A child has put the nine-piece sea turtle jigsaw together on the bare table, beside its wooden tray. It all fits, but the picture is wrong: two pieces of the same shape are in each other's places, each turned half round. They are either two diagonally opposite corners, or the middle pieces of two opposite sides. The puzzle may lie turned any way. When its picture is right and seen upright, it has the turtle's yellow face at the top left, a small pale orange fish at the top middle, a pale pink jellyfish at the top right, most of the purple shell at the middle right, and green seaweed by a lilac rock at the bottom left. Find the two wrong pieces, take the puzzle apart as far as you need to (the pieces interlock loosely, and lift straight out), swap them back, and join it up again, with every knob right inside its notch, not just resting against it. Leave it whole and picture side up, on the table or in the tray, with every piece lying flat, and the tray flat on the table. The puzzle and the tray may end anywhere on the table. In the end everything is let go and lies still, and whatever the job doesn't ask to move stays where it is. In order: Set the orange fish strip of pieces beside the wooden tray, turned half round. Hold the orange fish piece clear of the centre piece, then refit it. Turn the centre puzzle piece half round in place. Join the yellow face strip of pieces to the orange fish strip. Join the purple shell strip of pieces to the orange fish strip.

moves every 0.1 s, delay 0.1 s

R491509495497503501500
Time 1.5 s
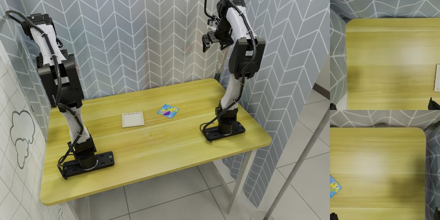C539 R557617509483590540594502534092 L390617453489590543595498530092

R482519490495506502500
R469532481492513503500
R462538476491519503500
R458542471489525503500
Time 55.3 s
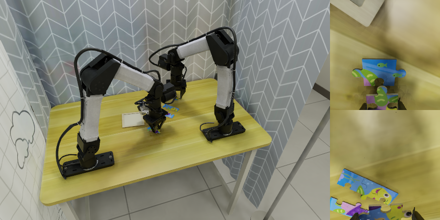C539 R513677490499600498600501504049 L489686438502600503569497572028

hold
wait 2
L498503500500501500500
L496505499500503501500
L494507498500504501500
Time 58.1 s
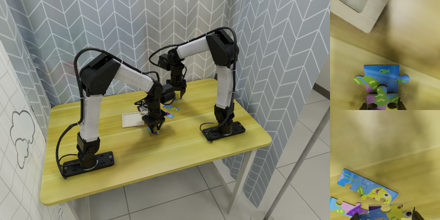C539 R513677490499600498600501504049 L487687438501600503572497569028

L500504497
L500504497
L500504497
L500504498
L500504498
L500504498
L500503498
hold
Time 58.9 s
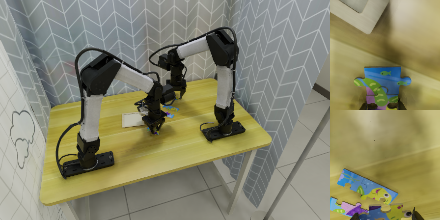C539 R513677490499600498600501504049 L487688438500600502572498569028

hold
hold
L500500500500500501514
L500499500500500500509
L502494502501500499500
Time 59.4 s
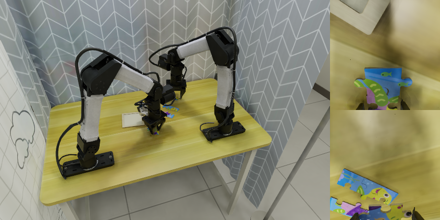C539 R513677490499600498600501504049 L487688438500600502572498569037

L504490503502500497500
L505486503503500496500
L505482504504500495500
L507478505504500494500
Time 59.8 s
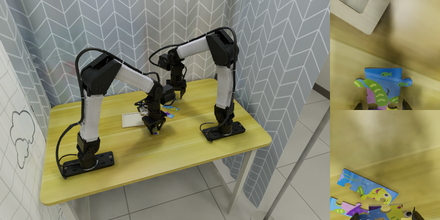C539 R513677490499600498600501504049 L487688438500600502572498569038

L508474506505500494500
L498470505504504495500
L488466506503508497500
L469468506503518498500
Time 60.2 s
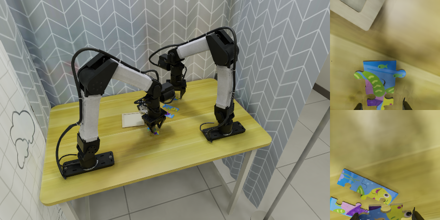C539 R513677490499600498600501504049 L488685438503600504572495569038

L453475508503525499500
R494500489500495500500 L437482506501533502500
R488501477500490500500 L430487503500539503500
R480502460500483500500 L432489503501541503500
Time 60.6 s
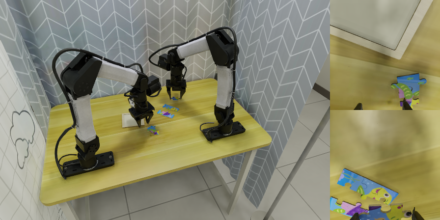C539 R512677489499600498600501506049 L470679440501600503584497553038

R476503446500478501500 L435489502501542502500
R475502438501475501500 L444490502501540502500
R472500437502475503500 L449491503500537501500
R471500437502475503500 L458492502500533501500
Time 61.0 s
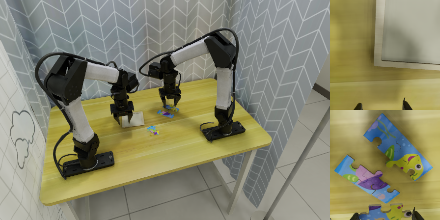C539 R505679474501600497596500527049 L450677441499600500596500527038

R472501437502475502500 L464492501500528501500
R475502442502478502500 L479493500501521500500
R474503448502480502500 L489494500502514500500
R479509458502485501500 L495494499502509500500
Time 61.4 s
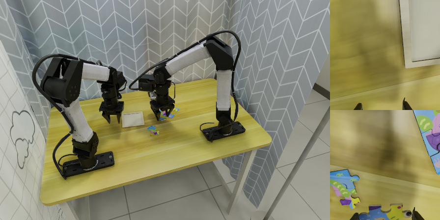C539 R495679450500600498581501558049 L438676442499600498600501501038

R485514465501489501500 L496494500502505500500
R493516475501494500500 L497493500502502500500
R498516482 L496493500
R503514489 L497495501
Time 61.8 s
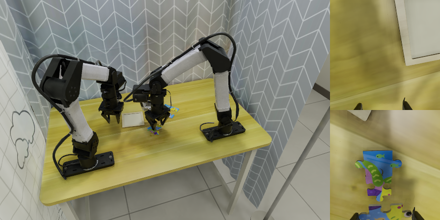C539 R490683439499600499573502569049 L438676442499600498600501496038

R507514493 L498497501
R508513495 L499498501
R507512495
R506510495
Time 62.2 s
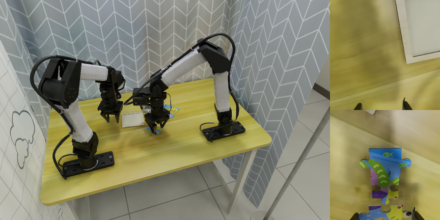C539 R490685437498600499573502568049 L437675442499600499600501495038

R506508496 L500499502
R505507497 L500499502
R505507497
R505507497
R505507497
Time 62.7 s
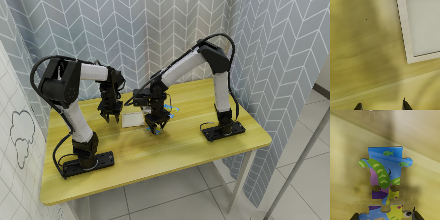C539 R490686436499600499573502568049 L437675442499600499600501495038

R504506498
R502503499
hold
hold
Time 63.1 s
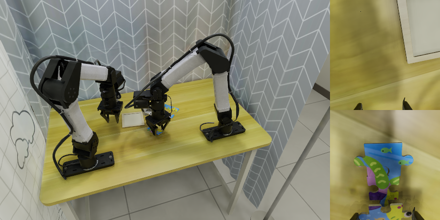C539 R491687436500600499573500568049 L437675442499600499600501495038

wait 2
R501502498
R502504497
R503505496
R502505495
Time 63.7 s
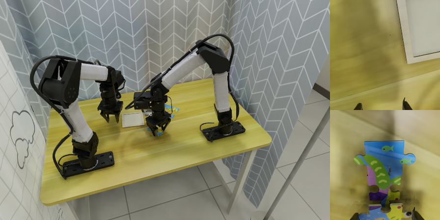C539 R492688435500600500573500569049 L437675442499600499600501495038

R501503497
R501502499
hold
hold
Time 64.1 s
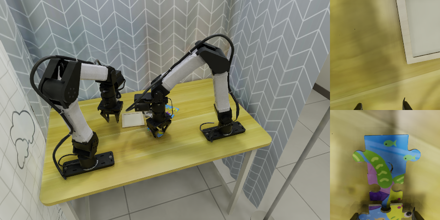C539 R492689434500600500573500569049 L437675442499600499600501495038

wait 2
R499500500
hold
R500503500500500499500
R501505500
R501505500500500498500
R502502500
